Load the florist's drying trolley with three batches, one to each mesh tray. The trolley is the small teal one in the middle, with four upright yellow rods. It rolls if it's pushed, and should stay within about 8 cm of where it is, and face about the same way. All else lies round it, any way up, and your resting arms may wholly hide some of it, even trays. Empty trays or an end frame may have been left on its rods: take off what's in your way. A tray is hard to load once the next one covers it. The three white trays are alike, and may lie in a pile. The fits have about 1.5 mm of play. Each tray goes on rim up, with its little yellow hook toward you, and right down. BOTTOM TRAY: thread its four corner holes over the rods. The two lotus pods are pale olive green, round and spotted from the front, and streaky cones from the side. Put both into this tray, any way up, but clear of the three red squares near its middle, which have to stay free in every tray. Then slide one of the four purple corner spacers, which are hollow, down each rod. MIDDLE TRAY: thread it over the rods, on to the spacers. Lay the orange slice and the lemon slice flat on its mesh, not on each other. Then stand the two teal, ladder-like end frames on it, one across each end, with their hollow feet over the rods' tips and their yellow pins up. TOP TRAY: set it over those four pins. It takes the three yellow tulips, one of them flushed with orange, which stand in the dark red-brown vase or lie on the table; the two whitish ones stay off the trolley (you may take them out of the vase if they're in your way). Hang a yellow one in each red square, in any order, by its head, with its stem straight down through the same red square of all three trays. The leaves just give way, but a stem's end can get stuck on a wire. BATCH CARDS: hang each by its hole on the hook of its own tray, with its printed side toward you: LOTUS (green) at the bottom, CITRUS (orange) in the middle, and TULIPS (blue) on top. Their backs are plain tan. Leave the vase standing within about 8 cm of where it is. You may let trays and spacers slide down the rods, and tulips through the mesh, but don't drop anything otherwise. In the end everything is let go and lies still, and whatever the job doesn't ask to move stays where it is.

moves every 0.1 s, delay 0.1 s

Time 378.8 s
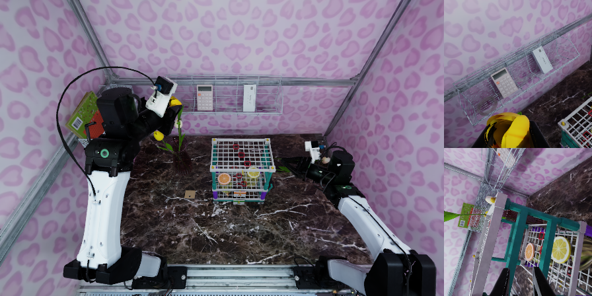C551 R557652360419518556535591522021 L465589369542522588582531452030

L500498498
L500496497
L500496498
L500497499
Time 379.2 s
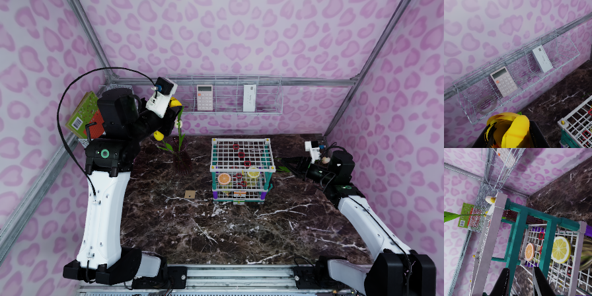C551 R557652360419518556535591522021 L465589369542523588582531453030

L500498500
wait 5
L505491500502499498500
L510483499503497496500
L518471496506495493500
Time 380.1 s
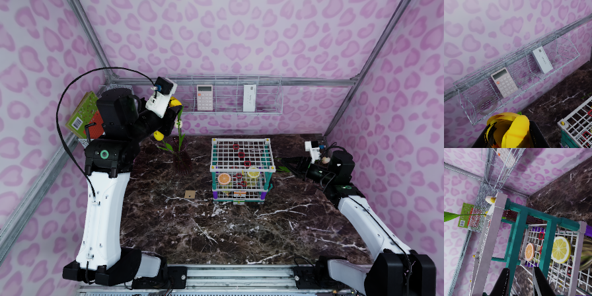C551 R557652360419518556535591522021 L466588368542522588583531453030

L522463495508494490500
L524462493508494488500
L525462493507494486500
L524463490506494485500
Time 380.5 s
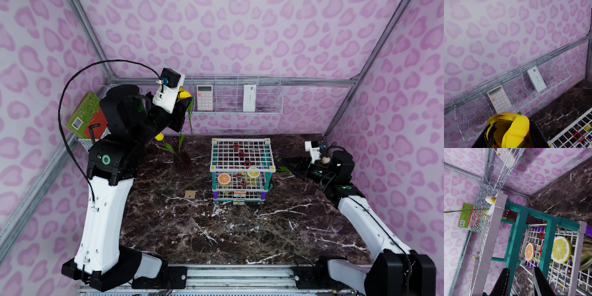C551 R557652360419518556535591522021 L476577363544510589585528455030

L523463487505495483500
L520472484501495482500
L518479482497495482500
L516492481493496484500
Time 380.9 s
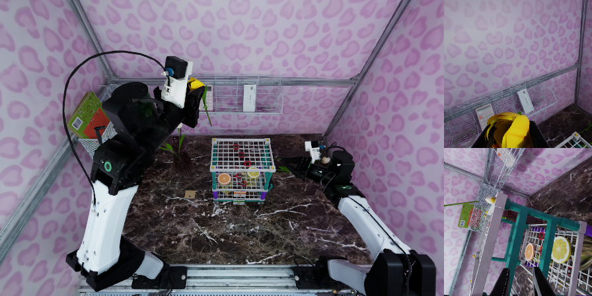C551 R557652360419518556535591522021 L486565355545497589589516456029

L513503484490496486500
L509513489488496491500
L506515491489497494500
L504513492492498496500
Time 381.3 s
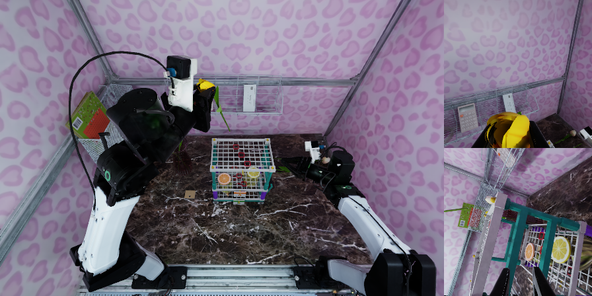C551 R557652360419518556535591522021 L492563348545495589589500455029

L505511492494500497500
L504510492495500498500
L503507495496500498500
L502509498497500500500
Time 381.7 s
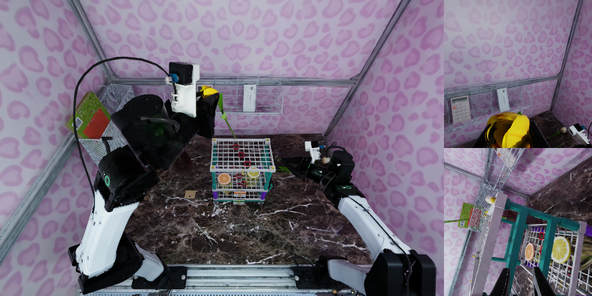C551 R557652360419518556535591522021 L494564345545498589589494455029

L503512500496500501500
L504513500497500502500
L504511499497500502500
L503509500
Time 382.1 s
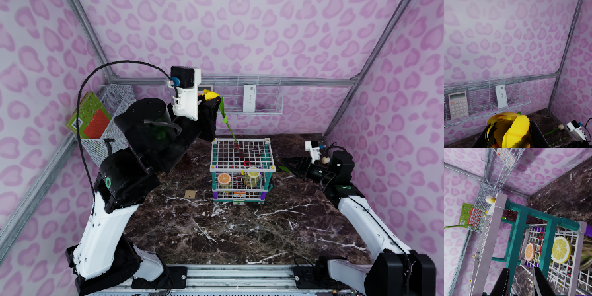C551 R557652360419518556535591522021 L495567345546500589589493454029

L501505500
L500504500
L501504500
L501504500
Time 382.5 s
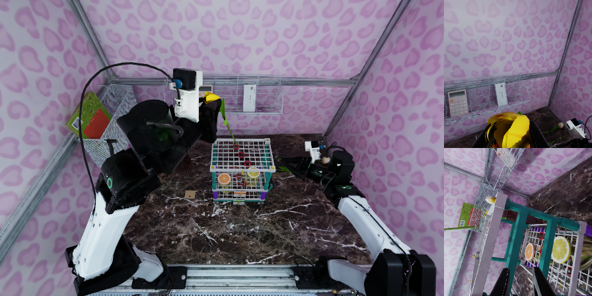C551 R557652360419518556535591522021 L495568344546501589589493455029

L501504500
L500504501
L500503501
L500503500
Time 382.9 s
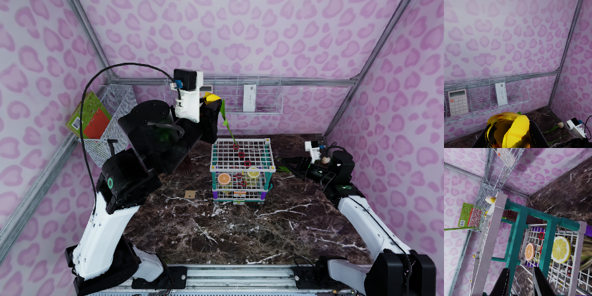C551 R557652360419518556535591522021 L495568344545501589589493455029

L500502500
L500502500
hold
hold
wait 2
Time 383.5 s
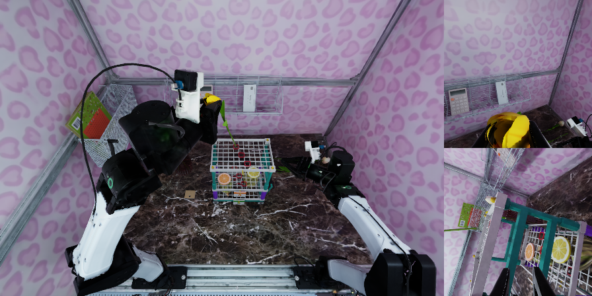C551 R557652360419518556535591522021 L495569344545502589589493455029

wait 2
L500498499503499499500
L501497499505498499500
L502499497507497500500
L502496496509496500500
L500494497509497499500
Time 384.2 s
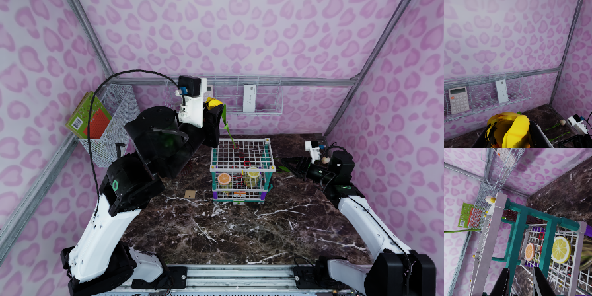C551 R557652360419518556535591522021 L496572344545502589589495455029

L499492498507497499500
L499493499505498499500
L501497498504499500500
L502502498503500501500
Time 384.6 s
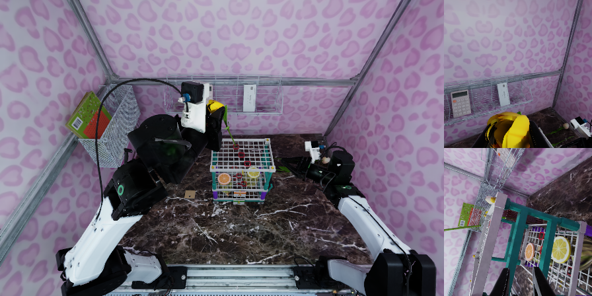C551 R557652360419518556535591522021 L497572343543498590590497457029

L503503498
L502499499
L500497499
L499495500
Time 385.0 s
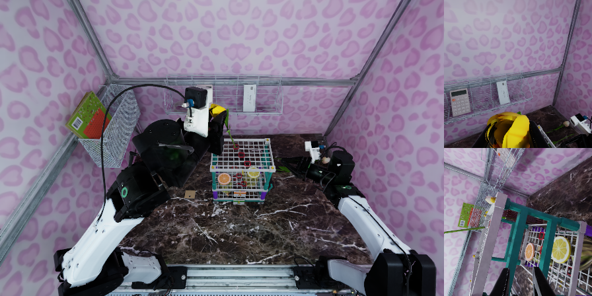C551 R557652360419518556535591522021 L498574342544499590590498456029

L499495500
L500495500
L500496500
L500496500
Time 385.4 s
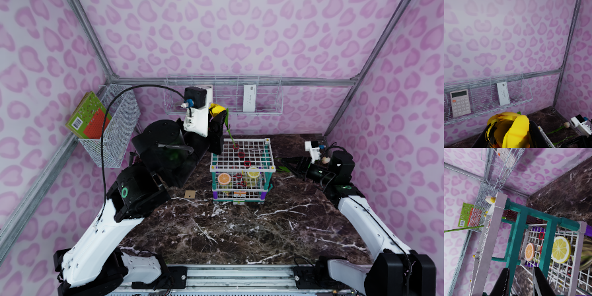C551 R557652360419518556535591522021 L498574342543498590590498457029

hold
hold
hold
hold
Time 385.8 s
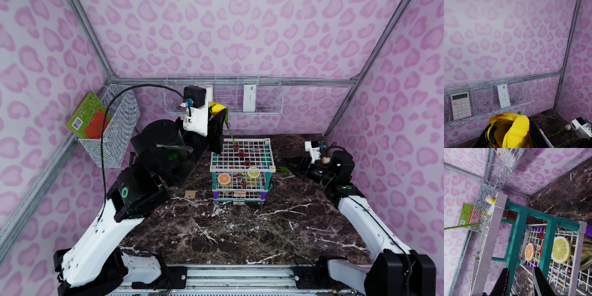C551 R557652360419518556535591522021 L498573342543496590590499457029

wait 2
L500504500499500501500
L500506501
L500505501
L499503500
L499501501
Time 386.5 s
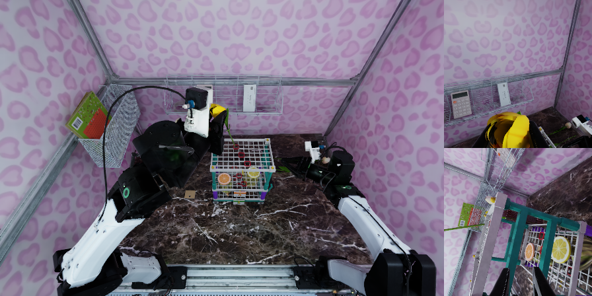C551 R557652360419518556535591522021 L498574342543497590590500457029

L499501502
L500504503500500499500
L501506504
L502508506
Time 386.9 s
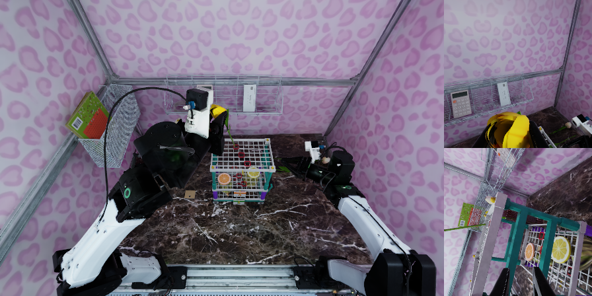C551 R557652360419518556535591522021 L498575342543498590590500457029

L502508507
L503509508499501499500
L504511508497501500500
L506513512494502502500
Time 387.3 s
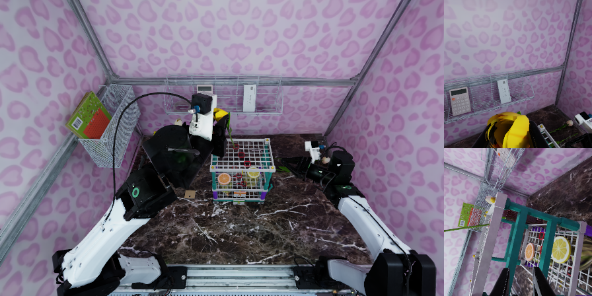C551 R557652360419518556535591522021 L499579344543499590590500457029

L510519517491502503500
L515524526488502506500
L517527530485502507500
L517528532484501507500
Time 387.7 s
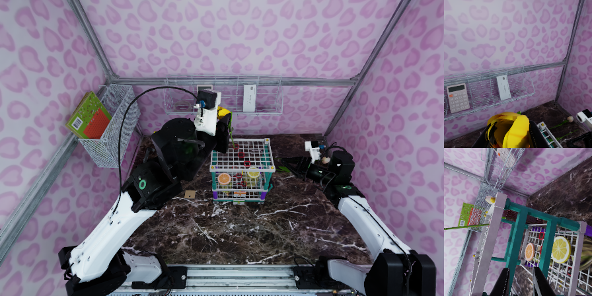C551 R557652360419518556535591522021 L501582350543505590590500457029

L515530530483501508500
L514531529483501507500
L513532528483501507500
L512533527484501506500
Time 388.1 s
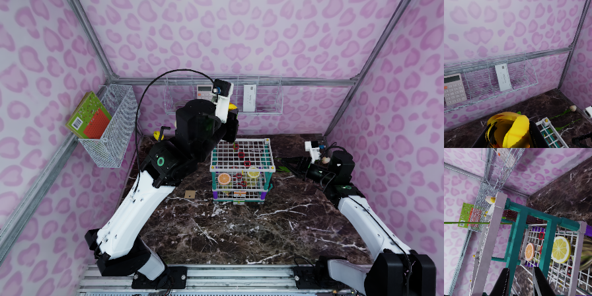C551 R557652360419518556535591522021 L507587360542519589590501457029

L512532524485501505500
L508527516488501503500
L506525512490500502500
L503523510492500502500
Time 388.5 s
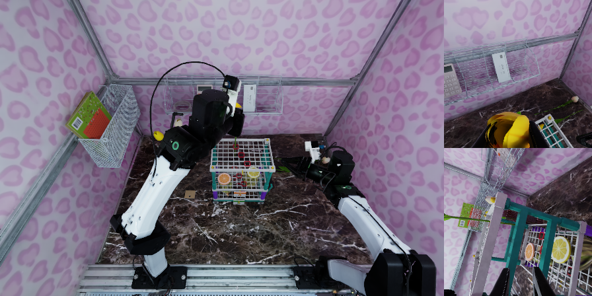C551 R557652360419518556535591522021 L510594368541530586590501457029

L503519511493500501500
L503517512494499500500
L503516511494499500500
L502516508495499500500
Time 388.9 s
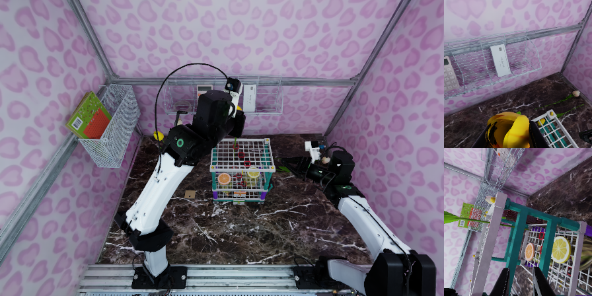C551 R557652360419518556535591522021 L511598370540534585590501457029

L501515508495499500500
L501516508495499501500
L500513508496499500500
L501513507496499500500
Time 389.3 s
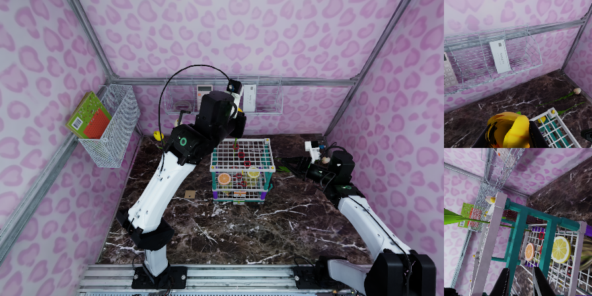C551 R557652360419518556535591522021 L512601371540537584590501457029

L501513507496500500500
L501509506497500500500
L501508505497500499500
L501507505
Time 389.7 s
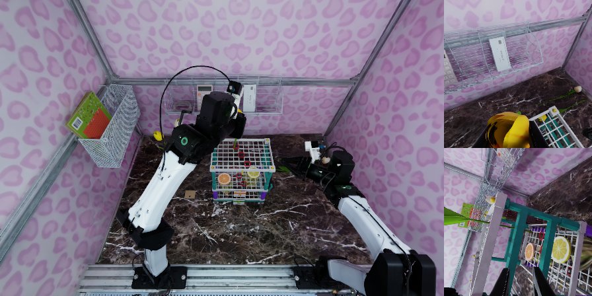C551 R557652360419518556535591522021 L512602371539538584590501457029

L501507505
L501506504
L501506504
L502505502
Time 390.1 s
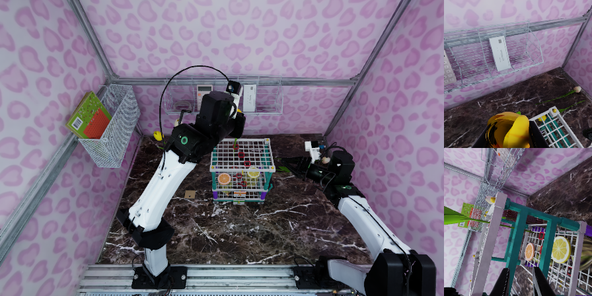C551 R557652360419518556535591522021 L512603372540539583590499457029

hold
hold
L499499499
L499499499
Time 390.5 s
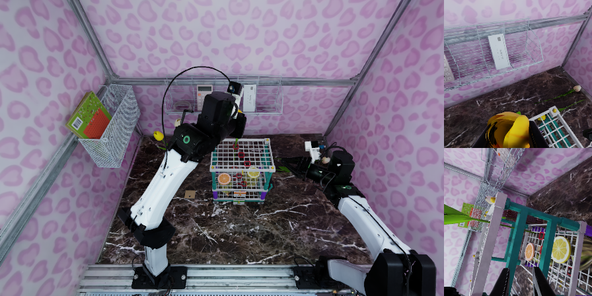C551 R557652360419518556535591522021 L512604373540540583590499457029

L499499499
L499498499
L499498499
L499498499
L499498499
L499497499
L499498499
L499498499
L499498499
L499498500
L499498499
L499498499
L499498500
L500499500500499499500
L501501500499498498500
hold
L502501499
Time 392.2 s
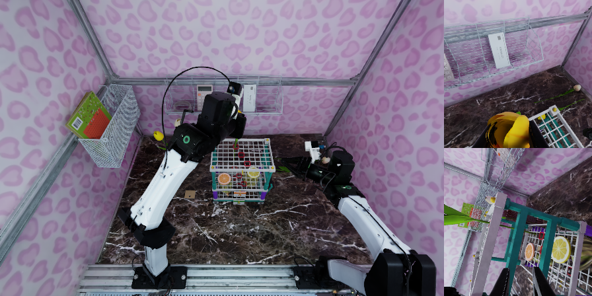C551 R557652360419518556535591522021 L512605373540540583590498457029

L502501500500499499500
L502502501501499499500
L502505502
L501504502502500498500
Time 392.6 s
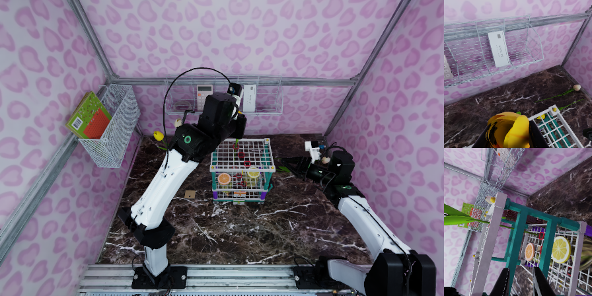C551 R557652360419518556535591522021 L512607373539541582591498458029

L500498501503499497500
L500495500503500496500
L501495499503500497500
L501499499502500497500
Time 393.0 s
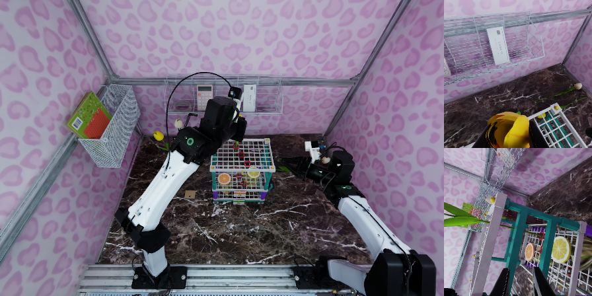C551 R557652360419518556535591522021 L513609373539541582591498458029

L501502500
L501503500
L500502500
L500501500
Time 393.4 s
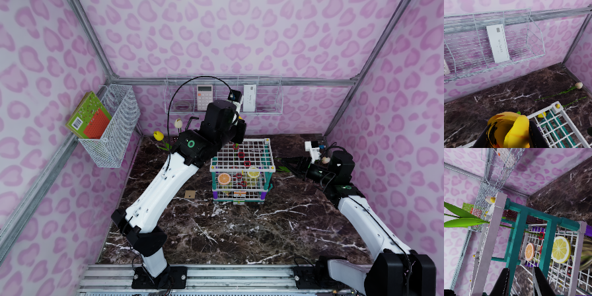C551 R557652360419518556535591522021 L513612373539541582591498458029

L500501500502500498500
L500500500
L500501501
L500502501
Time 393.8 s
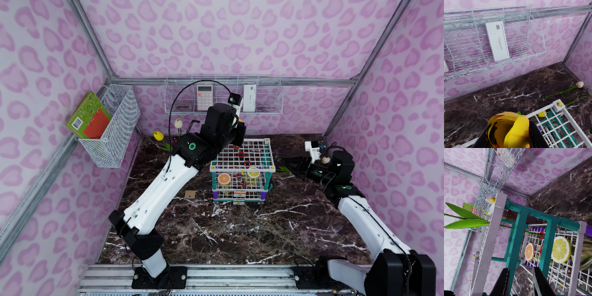C551 R557652360419518556535591522021 L513614373539541582591498458029

L500502500
L499502500
L499502500
L500501500
